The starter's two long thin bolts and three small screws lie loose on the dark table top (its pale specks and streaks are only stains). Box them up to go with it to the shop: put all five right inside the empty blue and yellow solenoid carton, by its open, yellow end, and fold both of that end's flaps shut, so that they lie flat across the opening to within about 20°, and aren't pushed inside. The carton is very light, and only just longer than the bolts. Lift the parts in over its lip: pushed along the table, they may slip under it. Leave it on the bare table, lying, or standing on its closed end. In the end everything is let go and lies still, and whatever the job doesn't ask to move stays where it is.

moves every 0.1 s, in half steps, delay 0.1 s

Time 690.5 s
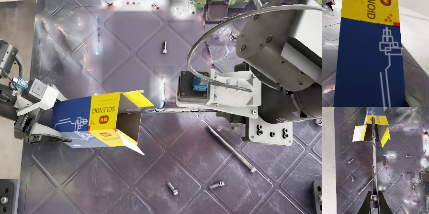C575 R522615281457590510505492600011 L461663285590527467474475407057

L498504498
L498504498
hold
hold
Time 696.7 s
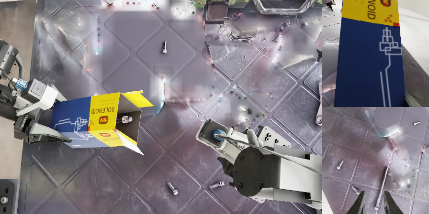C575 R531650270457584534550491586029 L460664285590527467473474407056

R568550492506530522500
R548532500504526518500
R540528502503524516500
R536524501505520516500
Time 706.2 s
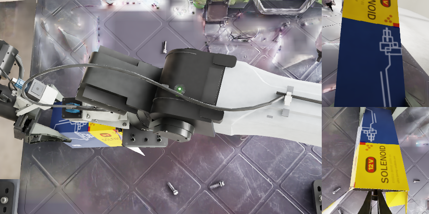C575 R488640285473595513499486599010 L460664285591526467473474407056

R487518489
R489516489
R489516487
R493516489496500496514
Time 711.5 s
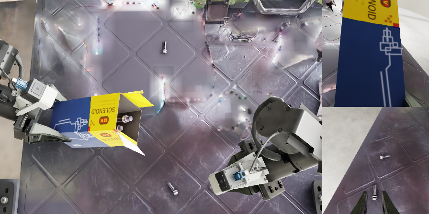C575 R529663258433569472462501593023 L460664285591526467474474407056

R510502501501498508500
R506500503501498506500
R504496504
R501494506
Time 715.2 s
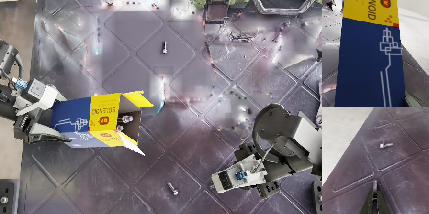C575 R532673258433569473465503594008 L460664285591526467474474407056

R485432509505500510493
R471436515507500515493
R469450513507498515493
R479468508505498512493
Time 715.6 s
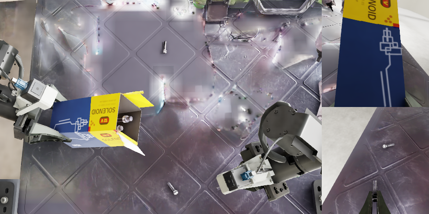C575 R533669258433569473465503594008 L460664285591526467474474407056

R481472508505498510493
R481472508505498510493
R481472508505498512493
R483474508503500510493
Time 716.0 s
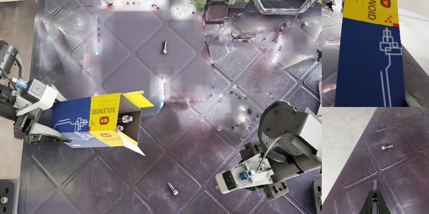C575 R532667259432569474465502594008 L460664285591526467474474407056

R488484503503498508493
R492488501
R496494500
R498496498
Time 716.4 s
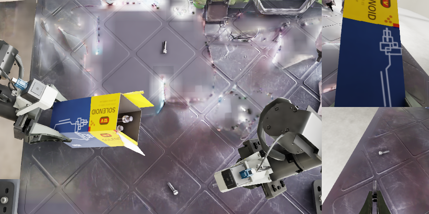C575 R530666259431567474465500594008 L460664285591526467474474407056

hold
hold
hold
hold
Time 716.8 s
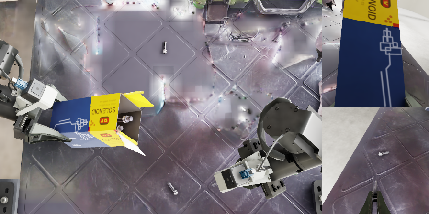C575 R530665259430567474465500594008 L460664285591526467474474407056

hold
R479484514496508500493 L494500499500498504500
R456468526494516501493 L486500495501498506500
R439458538490522499493 L479502494503496510500
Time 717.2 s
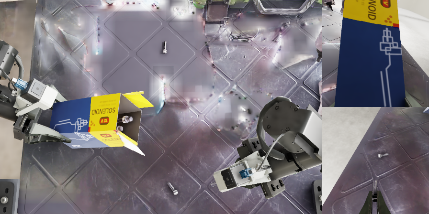C575 R527662261428565475466498594008 L460664284590527466474471408056

R460480530490520495493 L484504501509498507500
R462486527487522491493 L484504501509498509500
R458484530487524491493 L480506498507498511500
R443472539485528493493 L476506500509496511500
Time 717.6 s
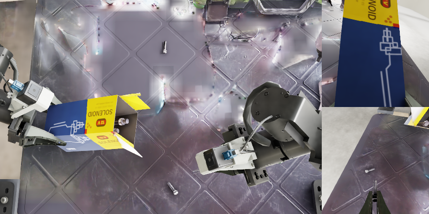C575 R518655266425562479474501597008 L457664283590530467477469408056

R462486527489522493493 L482506502509498509500
R462490527487524491493 L482508498509498509500
R454488530487524489493 L480508496507498511500
R441476537487526491493 L475508494505498514500
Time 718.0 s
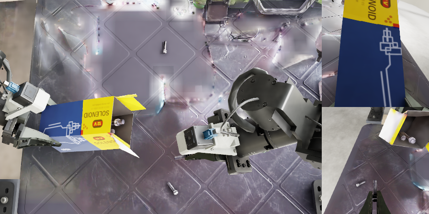C575 R511649271422561483483506598008 L455664283589534469480470407056

R458486528489522493493 L480508498505498512500
R458492528489522493493 L480510498507498511500
R450494530487524491493 L478508496507498511500
R435486536487526491493 L473508494505498514500
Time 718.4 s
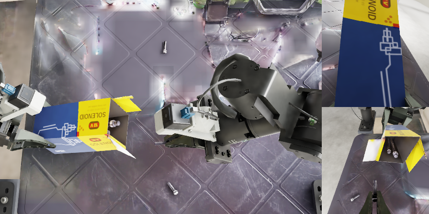C575 R502643276421559488492510599008 L452664282587539471483469407056

R456494526489522491493 L480508496507500509500
R450514523487524493493 L488508499507500507500
R439532519485528491493 L492508499507502505500
R439536517487528491493 L494506499
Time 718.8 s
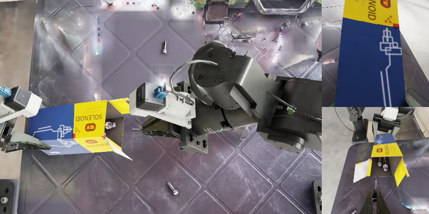C575 R492640280419558492500514599008 L450664282586542472484470406056

R445540513489522491493 L494506499
R451538512493518495493 L496506498
R453540510495512494493 L496504500
R472538506497510492493
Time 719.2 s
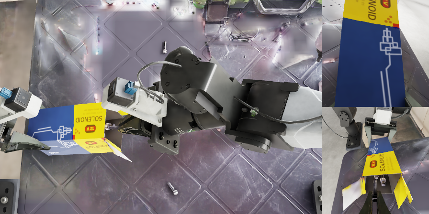C575 R484644281419559495507518598008 L449664282585543471484470406056

R474532504499508492493
R474528504499508494493
R472528504499508494493
R478532504497508494493
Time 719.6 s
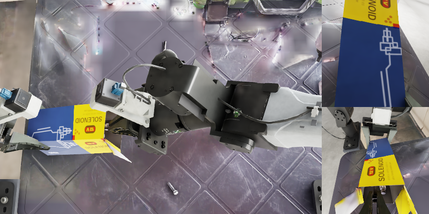C575 R480645281420559495508518598008 L449665282585544472484471406056

R480530502499506494493
R480530502499506494493
R480528502499506494493
R480526502500506496493
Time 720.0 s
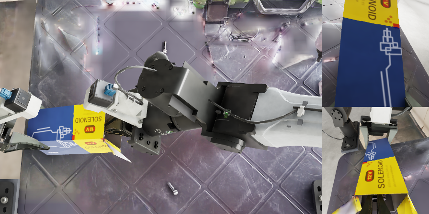C575 R478647282420560496508518598008 L449665282585544472484471406056

R484522501500506496493
R488518501500506496493
R490516501500506496514
R490516501500506496507
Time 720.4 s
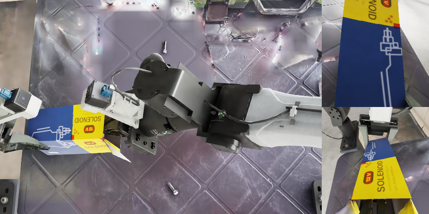C575 R477648282420560496509518598010 L449665282585544472484471406056

R490516501500506496500
R492516499
R494514501
R498510502
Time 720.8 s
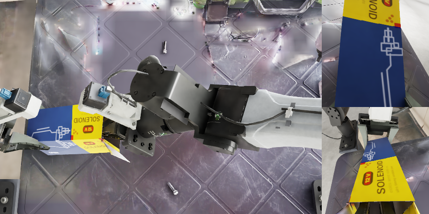C575 R476649281421561497510518598015 L449665282585544472484471406056

R500506502
R500504502
hold
hold
